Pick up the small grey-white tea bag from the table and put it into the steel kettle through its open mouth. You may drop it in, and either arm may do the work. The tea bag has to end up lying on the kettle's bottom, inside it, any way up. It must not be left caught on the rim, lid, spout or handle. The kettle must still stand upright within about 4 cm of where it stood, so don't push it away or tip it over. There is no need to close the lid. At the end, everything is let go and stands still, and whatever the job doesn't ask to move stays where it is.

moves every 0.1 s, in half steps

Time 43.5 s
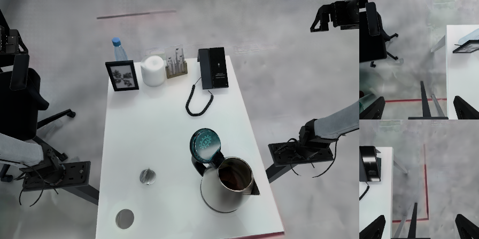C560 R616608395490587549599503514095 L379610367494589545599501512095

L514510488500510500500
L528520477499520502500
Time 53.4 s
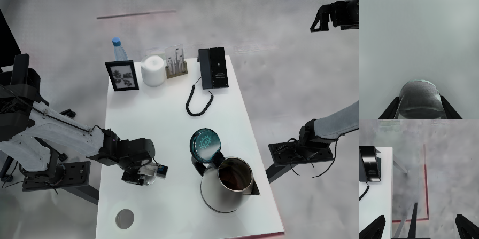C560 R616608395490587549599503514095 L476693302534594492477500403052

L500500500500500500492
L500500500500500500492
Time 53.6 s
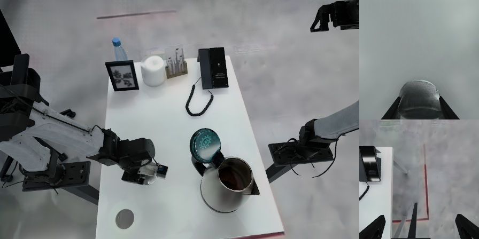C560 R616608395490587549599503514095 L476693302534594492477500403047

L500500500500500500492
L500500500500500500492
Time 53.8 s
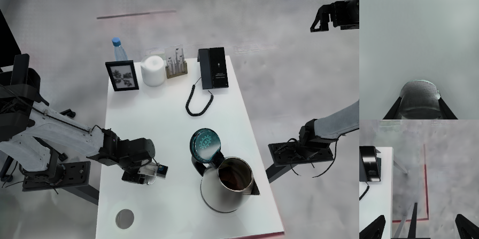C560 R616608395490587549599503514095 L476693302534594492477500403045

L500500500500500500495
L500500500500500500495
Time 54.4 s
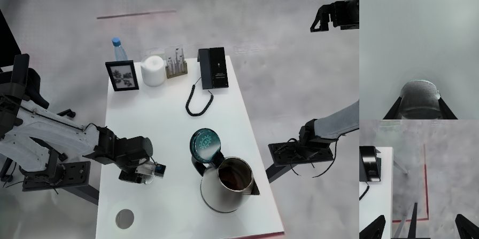C560 R616608395490587549599503514095 L474688302534594492477500403045

L491366501498502493500
L485356500497504495500
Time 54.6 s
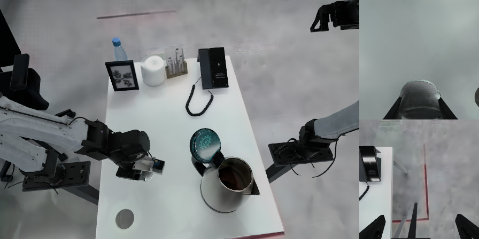C560 R616608395490587549599503514095 L475680302537592492477501403045

L480354496497504497500
L477354493494504500500
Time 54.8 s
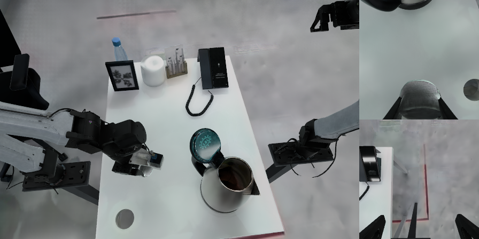C560 R616608395490587549599503514095 L476665303541591492476503403045

L481358486493506502500
L488358484493506502500
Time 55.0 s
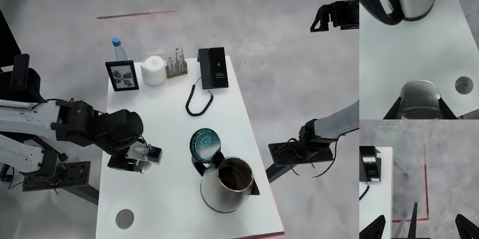C560 R616608395490587549599503514095 L477654302543590491476502403045

L501360477494506500500
L509362471494506500500
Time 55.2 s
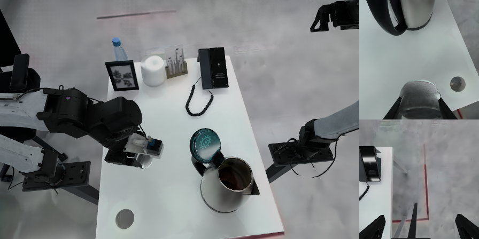C560 R616608395490587549599503514095 L479642302545589491475503403045

L526372462492504500500
L541386454491504501500
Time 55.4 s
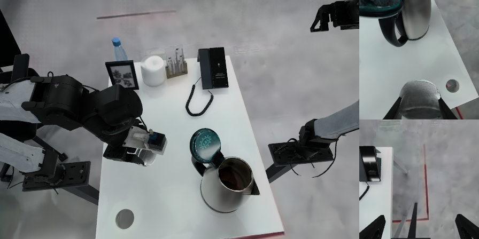C560 R616608395490587549599503514095 L483631299547587490473503404045

L559406449491504501500
L574416449494502500500
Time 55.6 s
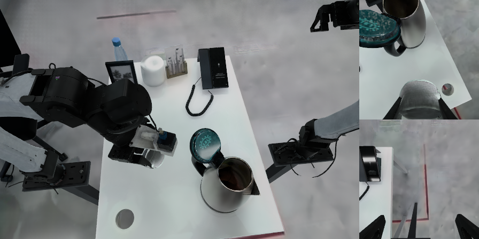C560 R616608395490587549599503514095 L490624295548587487471502404045

L575436460
L572452470496498499500
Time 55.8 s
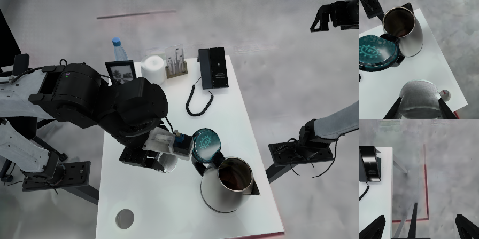C560 R616608395490587549599503514095 L496619292549586486470501405045

L565462480
L541474489498498499500
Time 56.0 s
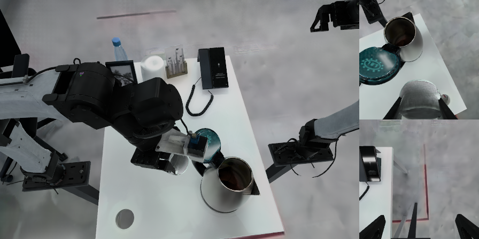C560 R616608395490587549599503514095 L504617290549586485470501404045

L548482494497498497500
L556490496
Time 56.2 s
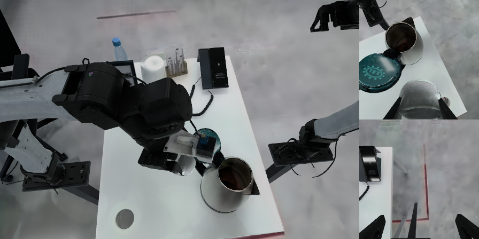C560 R616608395490587549599503514095 L506617290549586485471500404045

L578490497497500495500
L559492497497500495500
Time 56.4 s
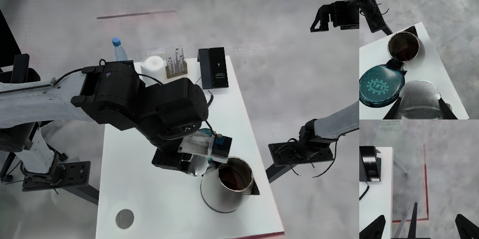C560 R616608395490587549599503514095 L515617290550585485471501404045

L551504503497502495500
L548506508495502494500
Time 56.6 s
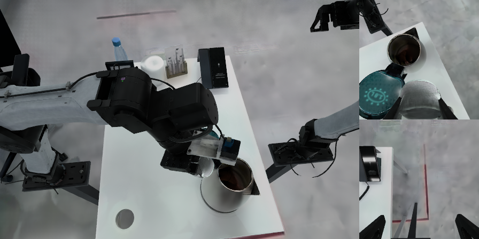C560 R616608395490587549599503514095 L517619290549586485471500404045

L558502509497502491500
L558504509497504491500
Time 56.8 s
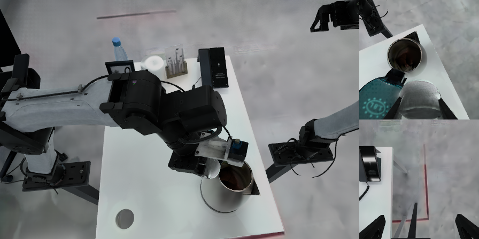C560 R616608395490587549599503514095 L522621289549586485470500405045

L541496510497502491500
L534490511497502491500
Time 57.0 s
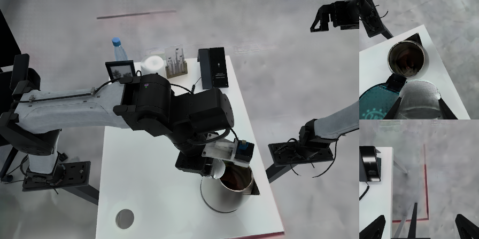C560 R616608395490587549599503514095 L524623290549586484470499405045

L531488509497502489500
L533488510497502489500
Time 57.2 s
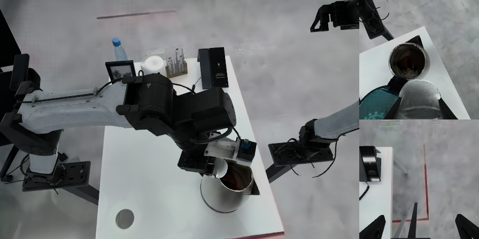C560 R616608395490587549599503514095 L526623291550585484470500405045

L528494511499502491500
L528494511498502493500
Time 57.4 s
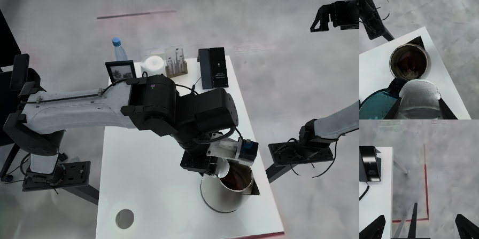C560 R616608395490587549599503514095 L527624291550585484470500405045

L528492511499502491500
L526492510497502491500
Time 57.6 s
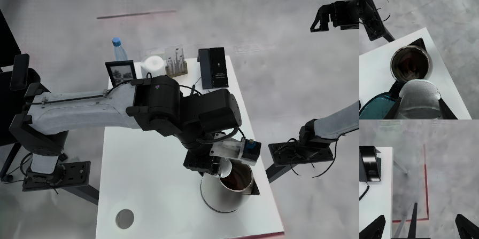C560 R616608395490587549599503514095 L529625291550585484470500405045

L522492509498502493500
L520490508498502493500
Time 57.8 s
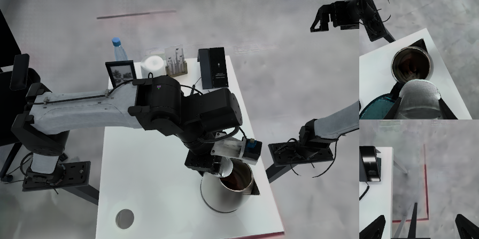C560 R616608395490587549599503514095 L530625292550585484470500405045

L517490505498502493500
L509488505497502495500
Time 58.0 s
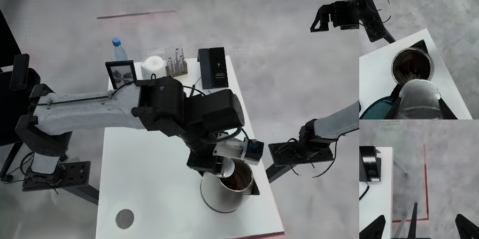C560 R616608395490587549599503514095 L531626292550585484470500405045

L509484505498502493500
L509484505498502493500
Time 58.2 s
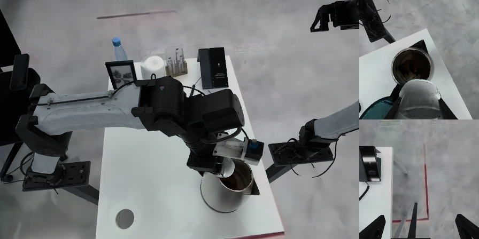C560 R616608395490587549599503514095 L531626292550585484470500405045

L509484505498502493500
L507484504498502493500
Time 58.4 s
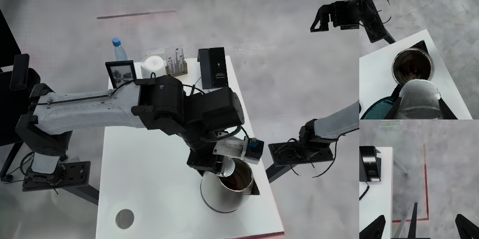C560 R616608395490587549599503514095 L531625292551584483470500405045

L508488502
L504494499
